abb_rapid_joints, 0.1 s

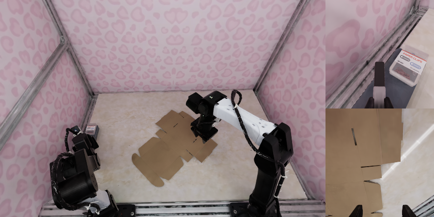R joints 35 107 99 -82 -1 86, 281 -99 157, -4 1 -100, -77 -64 2, 44. L joints 26 86 21 38 -7 -3, 326 490 84, 73 51 -46, 57 -82 0, 12. Camera -131 72 866, 64 1 -76, -1 -100 -2
T_ROB_R: MoveAbsJ [35.2,107.3,98.8,-82.1,-1.4,85.8], vmax, fine, tool0;
T_ROB_R: g_MoveTo 44.1;
T_ROB_L: MoveAbsJ [26.4,85.9,20.9,37.6,-7.3,-3.5], vmax, fine, tool0;
T_ROB_L: g_MoveTo 11.9;

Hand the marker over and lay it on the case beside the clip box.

T_ROB_R: g_MoveTo 44.7;
T_ROB_L: MoveAbsJ [26.3,86.4,21.1,38.2,-7.4,-3.4], vmax, fine, tool0;
T_ROB_L: g_MoveTo 0.5;
